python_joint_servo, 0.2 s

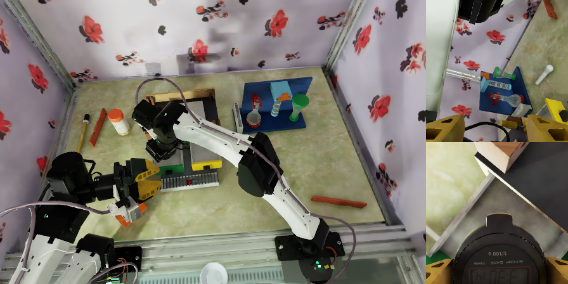R joints 55 136 131 -67 4 11, 317 125 108, 23 22 -95, 68 -73 0, 58. L joints -16 32 33 -19 61 86, 143 113 270, 21 -97 -15, -37 7 -93, 43. Camera -117 -19 841, 52 -2 -85, -7 -100 -2
right.servo_j([0.965, 2.367, 2.294, -1.170, 0.073, 0.197])
right.gripper.move(0.058)
left.servo_j([-0.287, 0.559, 0.581, -0.339, 1.071, 1.502])
left.gripper.move(0.043)

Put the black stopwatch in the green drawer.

right.servo_j([0.962, 2.354, 2.228, -1.092, 0.077, 0.193])
right.gripper.move(0.018)
left.gripper.move(0.044)
